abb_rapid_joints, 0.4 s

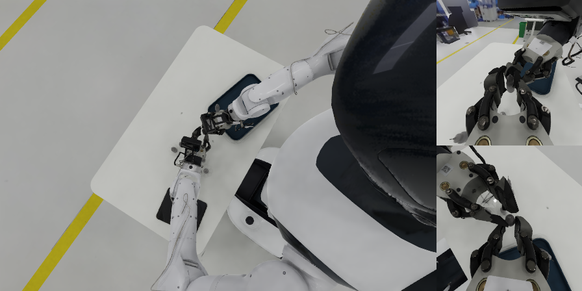R joints -54 -44 19 -107 -47 7 25, 372 -21 127, 47 63 -62, 81 -59 0, 19. L joints 46 -53 -4 -76 54 -15 35, 375 -9 159, 32 -95 -8, -95 -32 0, 14. Camera 212 137 972, 10 -15 -98, -84 -54 0
T_ROB_R: MoveAbsJ [-54.4,-43.8,18.7,-107.2,-46.8,7.1,24.6], vmax, fine, tool0;
T_ROB_R: g_MoveTo 19.3;
T_ROB_L: MoveAbsJ [46.1,-53.5,-3.5,-76.4,53.6,-15.2,34.6], vmax, fine, tool0;
T_ROB_L: g_MoveTo 14.1;

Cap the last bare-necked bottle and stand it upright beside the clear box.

T_ROB_R: g_MoveTo 0.0;
T_ROB_L: MoveAbsJ [46.1,-53.7,-3.4,-75.9,53.8,-15.6,34.7], vmax, fine, tool0;
T_ROB_L: g_MoveTo 29.1;
